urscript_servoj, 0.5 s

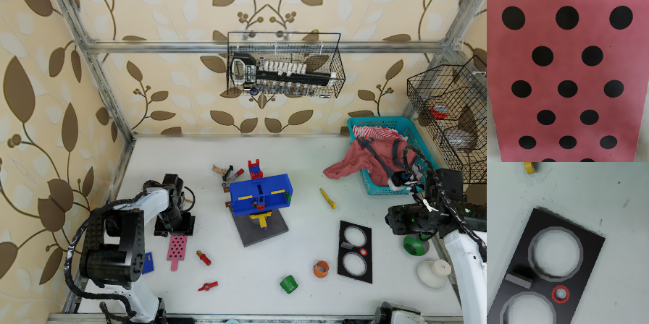R joints -11 60 66 -69 -9 -17, 237 -327 214, 46 8 -88, 14 -99 -1, 19. L joints -3 99 57 -49 0 -4, 284 287 18, 0 0 -100, 0 -100 0, 77. Camera -120 54 893, 63 2 -78, 1 -100 -2
servoj([-0.1959, 1.0458, 1.1528, -1.2080, -0.1639, -0.2936]) # right
rq_move(203) # right
servoj([-0.0575, 1.7199, 0.9886, -0.8574, 0.0078, -0.0661]) # left
rq_move(46) # left

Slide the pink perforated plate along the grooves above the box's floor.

rq_move(201) # right
servoj([-0.0533, 1.7224, 0.9566, -0.8266, 0.0120, -0.0626]) # left
rq_move(45) # left
